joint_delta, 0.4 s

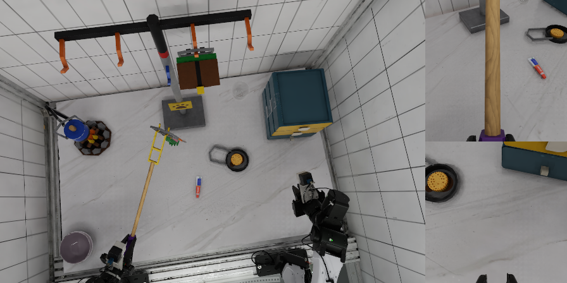R joints -26 60 53 -49 -23 -29, 268 -364 193, 63 12 -77, 18 -98 -1, 16. L joints -24 15 28 -40 6 2, 182 205 202, 77 -45 -45, -50 -86 1, 20. Camera 283 -74 1164, 19 -3 -98, -14 -99 0

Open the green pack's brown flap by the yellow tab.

R500500500500500500501 L362513548578239440489
